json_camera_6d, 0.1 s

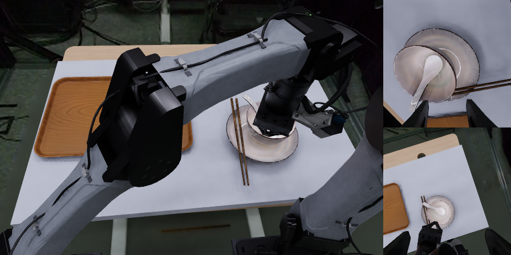R 254 -211 431, 3 17 99, 98 18 -6, 92. L 167 -9 571, 5 42 91, -39 84 -37, 48. Camera 564, 5 -59 -80
{"right": {"position": [0.254, -0.211, 0.431], "rotation": [0.187, -0.969, 0.160, 0.982, 0.179, -0.062], "gripper": 0.092}, "left": {"position": [0.167, -0.009, 0.571], "rotation": [0.917, 0.340, -0.206, -0.395, 0.843, -0.365], "gripper": 0.048}}

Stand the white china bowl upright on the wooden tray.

{"right": {"position": [0.254, -0.211, 0.431], "rotation": [0.186, -0.970, 0.160, 0.982, 0.178, -0.060], "gripper": 0.092}, "left": {"position": [0.166, 0.010, 0.586], "rotation": [0.917, 0.345, -0.198, -0.397, 0.837, -0.376], "gripper": 0.047}}
